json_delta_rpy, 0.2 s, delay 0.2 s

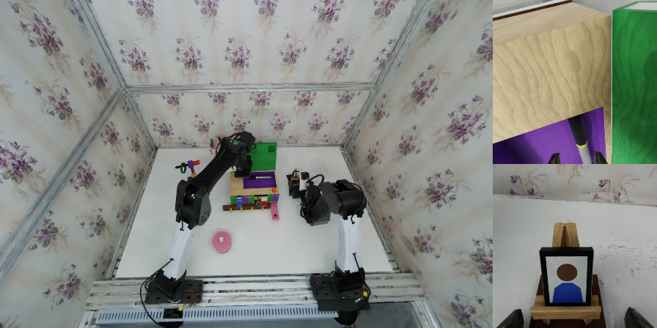R 481 -231 19, 96 14 -25, 15 -99 0, 80. L 447 30 134, 22 -22 -95, 96 -10 25, 26. Camera -118 48 884, 64 -2 -77, -2 -100 0

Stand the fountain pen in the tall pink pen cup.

{"right": {"position": {"x": -15.6, "y": -1.4, "z": 7.5}, "rotation": {"roll": -0.1, "pitch": 0.2, "yaw": 0.1}, "grip": 0.84}, "left": {"position": {"x": 1.9, "y": -0.8, "z": -10.1}, "rotation": {"roll": 0.5, "pitch": 1.0, "yaw": 0.0}}}
